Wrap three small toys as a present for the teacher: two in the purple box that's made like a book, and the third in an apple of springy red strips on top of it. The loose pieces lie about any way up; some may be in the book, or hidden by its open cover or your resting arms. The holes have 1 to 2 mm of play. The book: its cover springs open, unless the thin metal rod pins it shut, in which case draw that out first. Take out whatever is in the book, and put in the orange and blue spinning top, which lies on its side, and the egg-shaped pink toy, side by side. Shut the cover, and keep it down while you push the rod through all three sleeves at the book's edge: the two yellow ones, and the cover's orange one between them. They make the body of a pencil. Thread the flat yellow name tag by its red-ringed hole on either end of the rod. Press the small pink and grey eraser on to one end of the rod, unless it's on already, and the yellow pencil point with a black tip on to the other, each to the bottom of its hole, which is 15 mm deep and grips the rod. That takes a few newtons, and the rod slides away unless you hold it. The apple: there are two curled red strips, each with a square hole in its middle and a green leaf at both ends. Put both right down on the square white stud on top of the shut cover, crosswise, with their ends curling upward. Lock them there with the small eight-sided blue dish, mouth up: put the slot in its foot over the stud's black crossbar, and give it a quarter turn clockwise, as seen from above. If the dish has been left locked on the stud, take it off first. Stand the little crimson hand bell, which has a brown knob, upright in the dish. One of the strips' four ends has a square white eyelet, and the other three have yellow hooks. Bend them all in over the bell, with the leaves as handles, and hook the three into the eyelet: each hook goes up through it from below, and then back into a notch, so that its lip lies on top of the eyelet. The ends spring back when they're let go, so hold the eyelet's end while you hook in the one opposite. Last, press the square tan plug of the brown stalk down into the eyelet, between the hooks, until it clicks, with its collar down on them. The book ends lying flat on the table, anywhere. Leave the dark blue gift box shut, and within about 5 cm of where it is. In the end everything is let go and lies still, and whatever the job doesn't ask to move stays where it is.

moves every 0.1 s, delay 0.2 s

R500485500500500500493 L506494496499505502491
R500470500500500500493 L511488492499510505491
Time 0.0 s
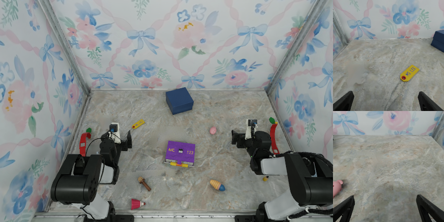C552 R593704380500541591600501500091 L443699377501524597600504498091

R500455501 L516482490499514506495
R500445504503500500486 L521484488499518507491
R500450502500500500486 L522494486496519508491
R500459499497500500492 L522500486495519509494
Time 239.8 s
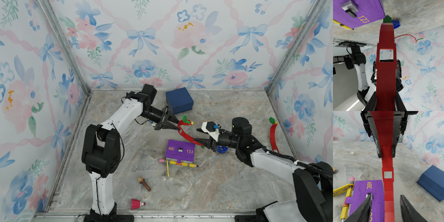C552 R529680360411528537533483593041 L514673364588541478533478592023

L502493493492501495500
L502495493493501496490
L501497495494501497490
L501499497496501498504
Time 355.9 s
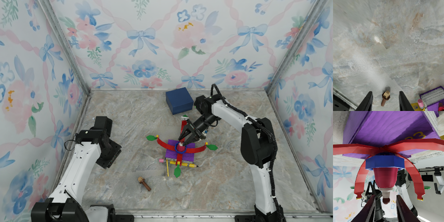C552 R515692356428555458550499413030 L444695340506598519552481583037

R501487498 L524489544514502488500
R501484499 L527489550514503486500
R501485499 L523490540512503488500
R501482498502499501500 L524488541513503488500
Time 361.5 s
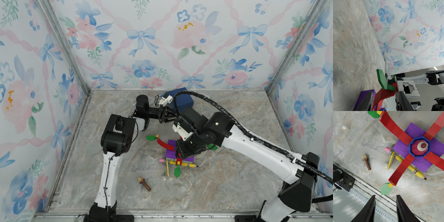C552 R511672332462592509585531542030 L516692391598500481495403475037

R500502499
R500502499
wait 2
R501502497505495498500
R502502495512490496500
R503501494517486494500
R503496496521485495500
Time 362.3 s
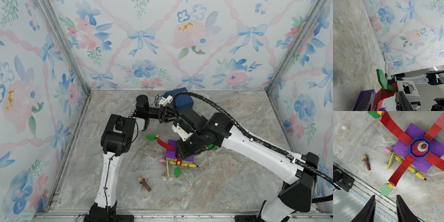C552 R511675330465593510583526548030 L516692391598500481495403475037

R504492500524485495500
R504493502525485495500
R504493503525485494500
R504493504525485494500
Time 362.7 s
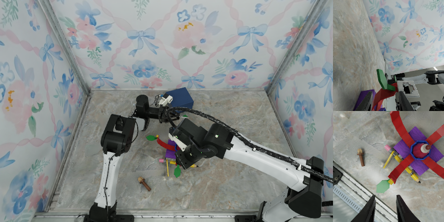C552 R512674327468592520576513564030 L516692391598500481495403475037

R504492504526486494500
R504491504526486494500
R504489504526487494500
R504488505526487494500
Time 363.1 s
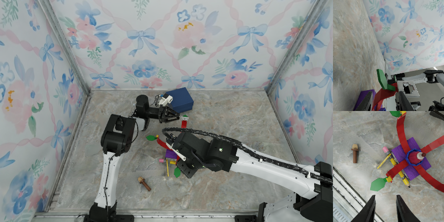C552 R513675324469589535564492577030 L516692391598500481495403475037

R505488506527488493500
R505488505527488493500
R506488505527489493500
R506487504527489494500
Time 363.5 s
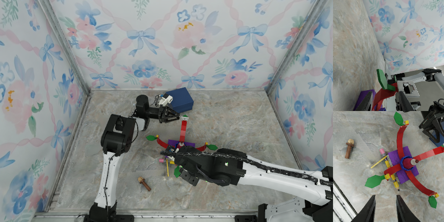C552 R515674322469581550547467582030 L516692391598500481495403475037

R507486504528490494500
R507485504528491494500
R508484503529492494500
R509484503529493494500
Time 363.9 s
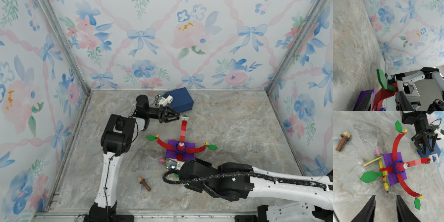C552 R517673320468572562534448578030 L516692391598500481495403475037

R510484502529494493500
R511484503529495493500
R513484502530497493500
R515486501530498494500
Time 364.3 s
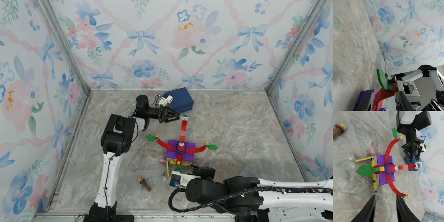C552 R520673317465556575517425564030 L516692391598500481495403475037

R518488499530499494500
R519489499530500494500
R508501500526502496500
R496513502523503497500
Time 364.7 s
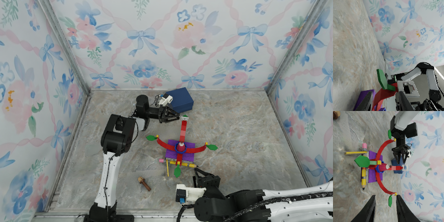C552 R525674314463541584505411546030 L516692391598500481495403475037

R493509504516504500500
R484510505510504502500
R478505505506505506500
R475510505504505506500
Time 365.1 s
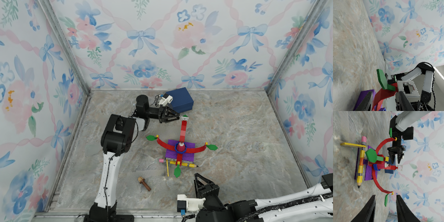C552 R524681313464529589498405531030 L516692391598500481495403475037

R482509505504505505500
R485504505503504506500
R488502506503504506500
R490504506502505504500
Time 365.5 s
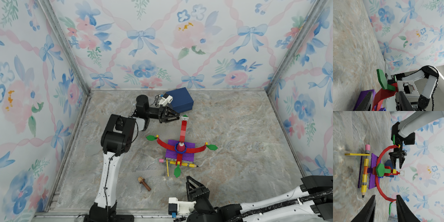C552 R516686313463527589500404529030 L516692391598500481495403475037

R492505507502505503500
R494503507502505503500
R493500507502505504500
R493499507502504504500
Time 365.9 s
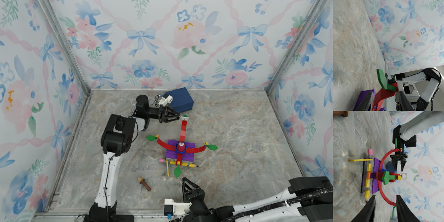C552 R514689313463527589499404529030 L516692391598500481495403475037

R492500506502504504500
R493499506502504504500
R495498506502504503500
R497495506502504503500
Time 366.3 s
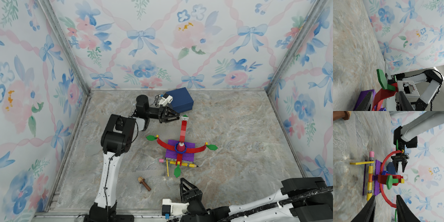C552 R512691313463526589500404528030 L516692391598500481495403475037

R498494506502504503500
R499495506502504502500
R499495506502505502500
R500495506501504502500
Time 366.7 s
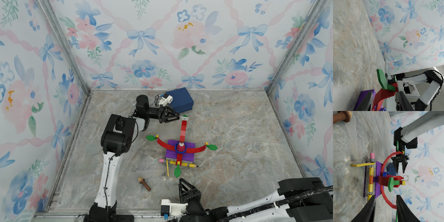C552 R511691313463526589501404528030 L516692391598500481495403475037

R499495504501503502500
R501497502
hold
hold
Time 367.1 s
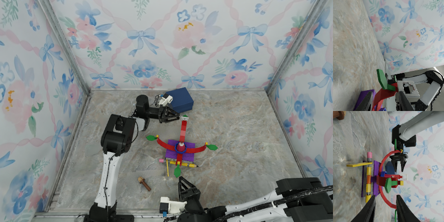C552 R511690314466524591503404526030 L516692391598500481495403475037

hold
hold
hold
hold
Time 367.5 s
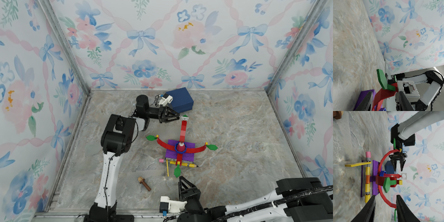C552 R511690314466524591504404526030 L516692391598500481495403475037

R497502507 L507502499498500501500
R495503512 L512502499496499501500
R494504516 L515502499494499501500
R494505509 L511500500496499500500
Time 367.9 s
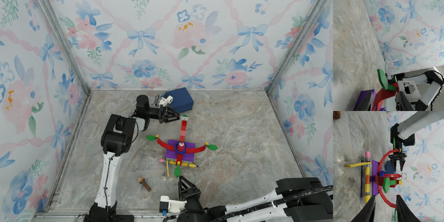C552 R511690316468523592505404526030 L517693391598500482496403477037

R493505506499497499500 L509500502496499500500
R494506505498496498500 L506499503497498500500
R494508507498497498500 L507497503498498500500
R494507507498496498500 L508496501498499500500
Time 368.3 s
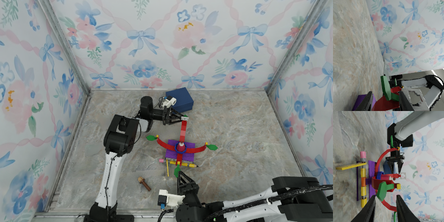C552 R510690320469522592506403525030 L521694391598500482497402482037

R493507506499496498500 L509496501498499500500
R492506506499496498500 L509497501497499500500
R493505503499496499500 L506498502497499500500
R494504501499496499500 L503498503
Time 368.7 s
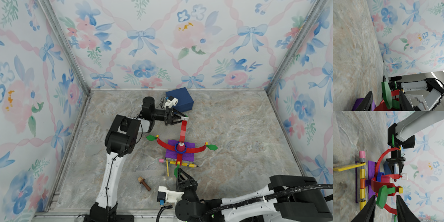C552 R510691323470523593506404526030 L523694390598500483497401483037

R495503499499496499500 L500498503
R496503499499496499500 L499497503
R496504499499496499500 L499497502
R496504499499496499500 L499496502
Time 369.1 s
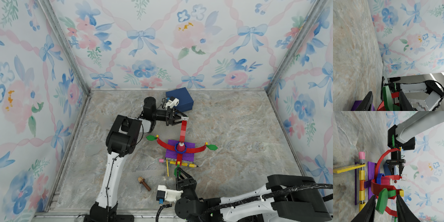C552 R509691324469523592506404526030 L524694390599500483497401485037

R498504498499497499500 L499497502
R500505499 L499497501
R501504499 L499498501
R502504499
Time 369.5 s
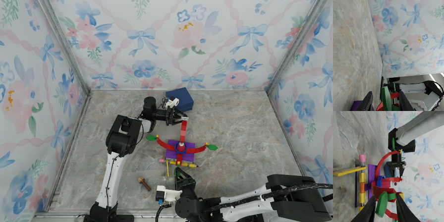C552 R508691323467523591505404527030 L524694391599500483497401486037

R502502500
R502501500
hold
hold
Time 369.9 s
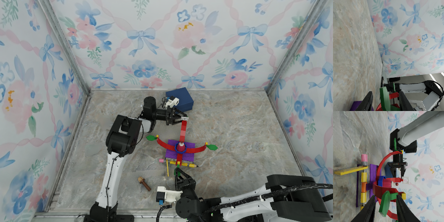C552 R508692323466524591504404527030 L524693391599500483497401485037

hold
R500500500500500500470 L500500500500500500462
R500500500500500500470 L500500500500500500462
R500500500500500500488 L500500500500500500483
hold
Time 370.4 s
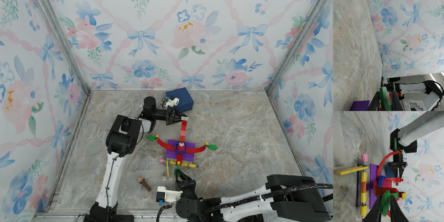C552 R508692323466524591504404527003 L524693391599500483497401485003

hold
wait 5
R501495505492500501497 L499494495507500499497
R502491509485500502497 L498488490514500498497
R502485513479500503497 L497482485521500496497
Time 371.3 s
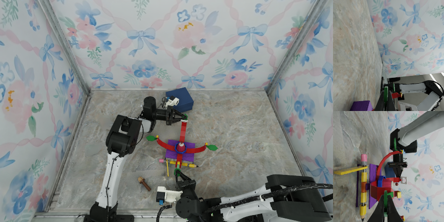C552 R508692323466525591504404528003 L524693391599500483497401485003

R502484514476500503497 L496475482525500495497
R503489513474500503497 L496467481528500494497
R503492512472499503497 L496465480530499494497
R503493511472499503497 L495468479530499494497
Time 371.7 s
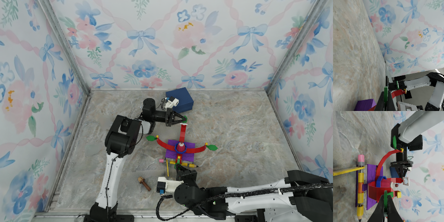C552 R509687329466541584508412546003 L524692387598499483494405469003

R504492510472498504497 L495472478529499494497
R504493509472498504497 L495475478529499495497
R503494508472498504497 L495477477529499495497
R503494508472498504497 L494478476529499495497
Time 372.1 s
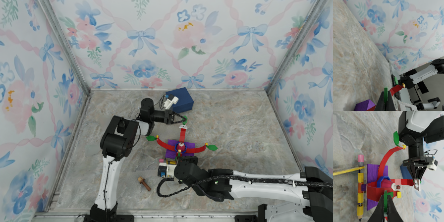C552 R510684336464560572512427567003 L523685381598499482489417446003

R503495508471498504497 L494480475528500495497
R502500503478498503497 L496485481521500496497
R500502496486499501497 L496486482520500496497
R500503491492499500497 L496487482519500496497
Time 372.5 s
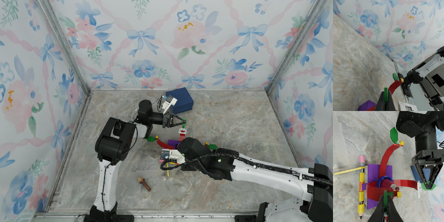C552 R511681342461574555514445583003 L521681375598499483486432428003

R500500493495499500497 L496486479519500496497
R500499496497500500497 L497485483515501497497
R500498497 L497486484514501497497
R500497498 L497488484513502497497
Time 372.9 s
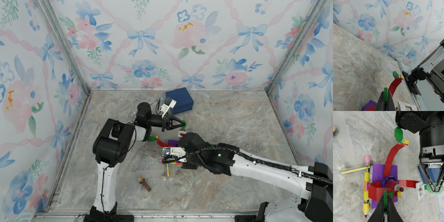C552 R511683340460576550514450586003 L520680372599498484486443419003

R500498499 L497489482513502498497
L497488482513502498497
L497487482514502497497
L497489484510502498497
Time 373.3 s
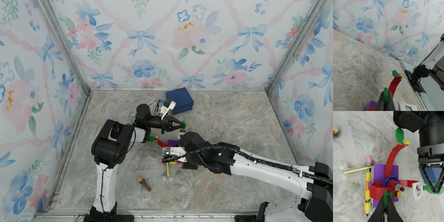C552 R511682339460577549514452586003 L520680370599498484485452414003

L497492488507502499497
L498491490505502499497
L498491490504501499497
L498491491503501499497
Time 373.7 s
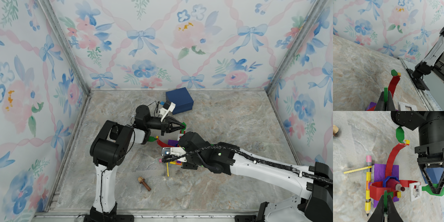C552 R511682339460577549514452587003 L520679368599498483484457411003

L498491491503502500497
L498491493503501500497
L498494495
L499500496
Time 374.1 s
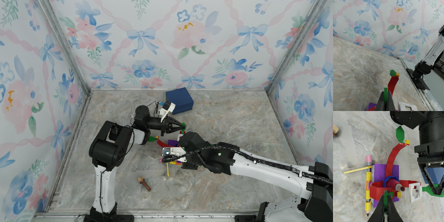C552 R511682339460577549514452587003 L520677367599497483484460410003

L499503498
L500503499
L500502499
L500502499
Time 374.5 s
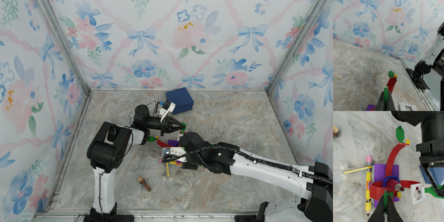C552 R511682339460577549514452587003 L520676366598498483483461409003

hold
hold
hold
R501500506502499499497 L500500499503501499497
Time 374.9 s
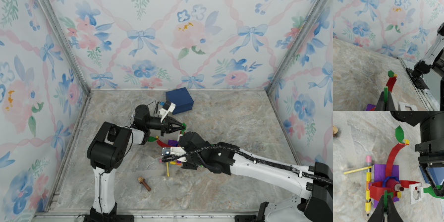C552 R511682340460577550515452586003 L520677366598498482483460410003

R502500511504499499497 L500500499507501498497
R502500513504499499497 L500500499507501498497
R502501515503499499497 L500500499506501498497
R502502514 L500501500505501499497
R502502513 L500501500504500499497
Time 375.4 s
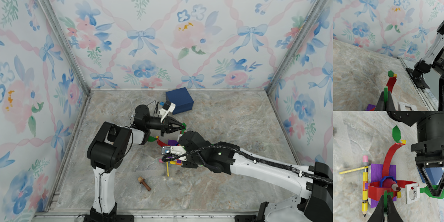C552 R511682342461576552515449585003 L520676366598498482483463409003

R502501512 L500502500503500499497
R501502511
R501502509
R501502506 L500502501
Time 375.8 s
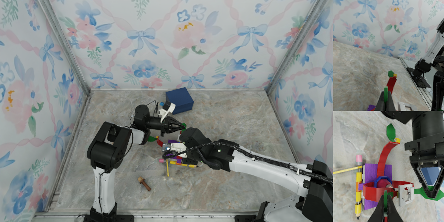C552 R512682346461575553515448584003 L520676366598497482482466408003

R500502503 L500503501
R500502502 L500504501
R500502502 L500503501
R500502502 L500502501
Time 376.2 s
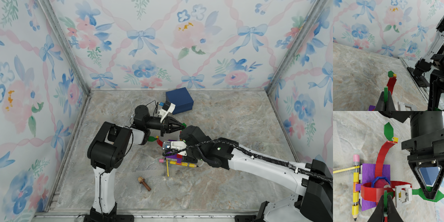C552 R512682346461575554515448584003 L520676365598497481481467407003

R500502501
hold
hold
hold
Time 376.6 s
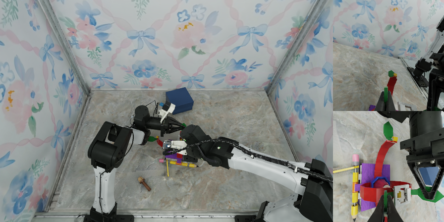C552 R512682347461575553515448584003 L520676366598497482482467407003

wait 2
R499496499
R499492498
R499488498498499500497
R499486498497499500497
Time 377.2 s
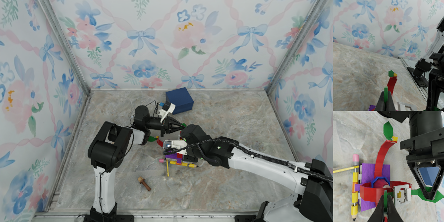C552 R512682347461575553514449585003 L520676366598497482482467407003

R500490498497499500497
R499494498
R499494495495500501497
R499494493491500501497
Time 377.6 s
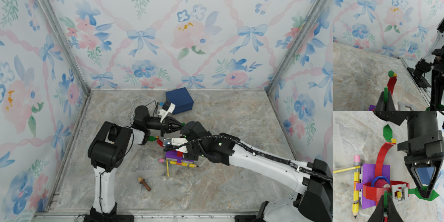C552 R512679347460577550514452586003 L520676366598497482482466408003

R499495491488500502497
R499496492491500501497
R499497493494500501497
R499497494497500500497
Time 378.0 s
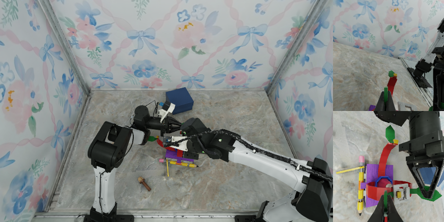C552 R512679346459581543515459590003 L520676366598497482482466408003

R500498496
R500497497
R500497497
R500497497
